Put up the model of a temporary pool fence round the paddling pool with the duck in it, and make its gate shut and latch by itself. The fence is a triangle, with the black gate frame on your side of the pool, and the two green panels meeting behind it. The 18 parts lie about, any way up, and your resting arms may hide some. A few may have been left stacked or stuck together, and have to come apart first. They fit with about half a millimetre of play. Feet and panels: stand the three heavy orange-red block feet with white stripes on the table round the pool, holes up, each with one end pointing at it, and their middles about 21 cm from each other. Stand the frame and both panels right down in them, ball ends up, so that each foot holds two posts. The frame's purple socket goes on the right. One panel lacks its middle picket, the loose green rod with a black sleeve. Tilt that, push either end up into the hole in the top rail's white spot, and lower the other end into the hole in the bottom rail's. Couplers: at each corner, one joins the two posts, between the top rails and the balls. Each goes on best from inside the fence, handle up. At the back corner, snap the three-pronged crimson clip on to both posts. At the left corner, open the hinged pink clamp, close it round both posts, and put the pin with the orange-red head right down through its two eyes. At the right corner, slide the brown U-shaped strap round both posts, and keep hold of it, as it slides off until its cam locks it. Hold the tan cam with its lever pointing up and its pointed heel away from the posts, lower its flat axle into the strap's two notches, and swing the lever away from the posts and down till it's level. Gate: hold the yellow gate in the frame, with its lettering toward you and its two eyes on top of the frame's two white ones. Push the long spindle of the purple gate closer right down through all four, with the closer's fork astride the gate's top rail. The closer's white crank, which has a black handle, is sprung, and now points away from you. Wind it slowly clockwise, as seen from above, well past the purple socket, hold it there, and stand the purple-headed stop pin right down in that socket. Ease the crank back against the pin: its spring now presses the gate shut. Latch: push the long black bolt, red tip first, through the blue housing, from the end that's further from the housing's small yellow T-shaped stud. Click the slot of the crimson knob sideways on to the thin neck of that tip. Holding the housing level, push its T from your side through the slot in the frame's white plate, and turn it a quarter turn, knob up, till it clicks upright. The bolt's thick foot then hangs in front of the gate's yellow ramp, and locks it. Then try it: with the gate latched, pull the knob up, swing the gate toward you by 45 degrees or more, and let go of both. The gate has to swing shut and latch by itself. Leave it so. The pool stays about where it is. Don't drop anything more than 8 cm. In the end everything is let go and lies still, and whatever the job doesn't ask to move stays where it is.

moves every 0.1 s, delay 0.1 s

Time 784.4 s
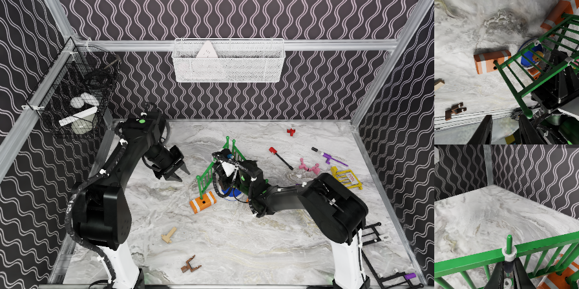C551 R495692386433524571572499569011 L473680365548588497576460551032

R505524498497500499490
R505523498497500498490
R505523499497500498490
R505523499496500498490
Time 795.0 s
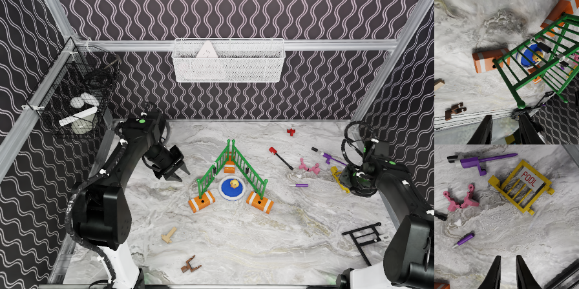C551 R614696359509593534575517436018 L473680366548588497576460551032

R528522408471539514500
R522518411473538514500
R517513429480532511500
R516509446487527508500
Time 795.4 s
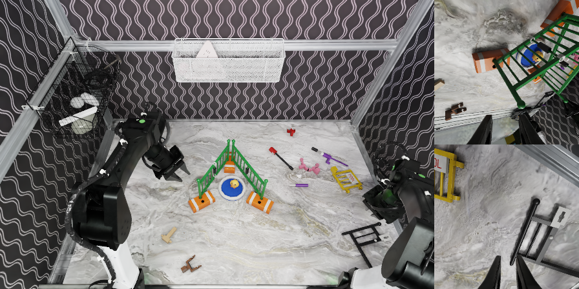C551 R624700338508599514546509411018 L473680366548588497576460551032

R508515462490519506500
R501522471492513506500
R491527475490507507500
R488526477490504508500
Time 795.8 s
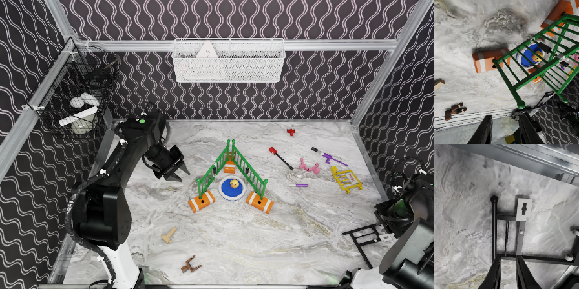C551 R628705327506600506527504404018 L473680366548588497576460551032

R490519483491503507500
R493513486493503506500
R495508489494502505500
R495507489494502505500
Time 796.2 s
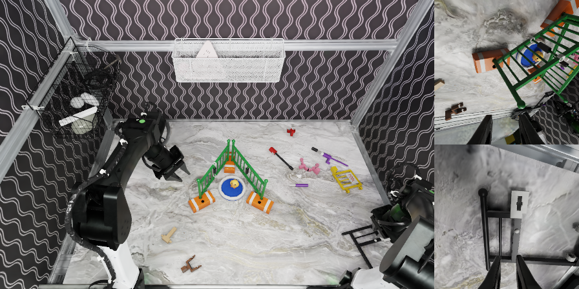C551 R627708326504600504526502404018 L473680366548588497576460551032

R494507488494502505500
R494507488494502505500
R494506489494502505500
R494504491495501504500
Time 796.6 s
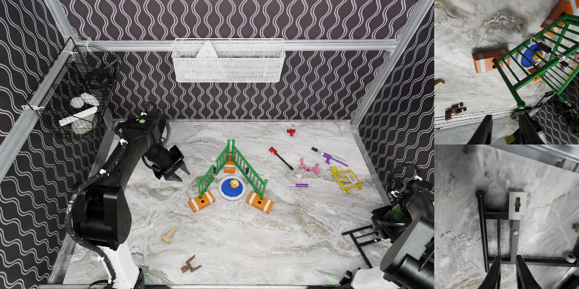C551 R627709325503600502525502403018 L473680366548588497576460551032

R495502494497501502500
R497500496
R499500498
hold
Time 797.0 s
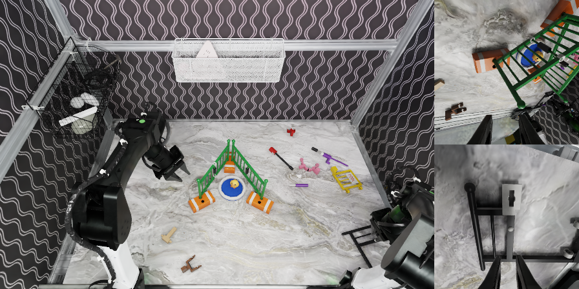C551 R626710323500600499524499403018 L473680366548588497576460551032

hold
hold
hold
hold
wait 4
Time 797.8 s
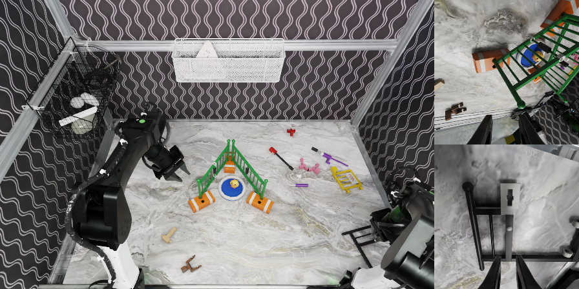C551 R626710323501600499524499403018 L473680366548588497576460551032

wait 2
R502508501
R503516502
R504516502
R504516503
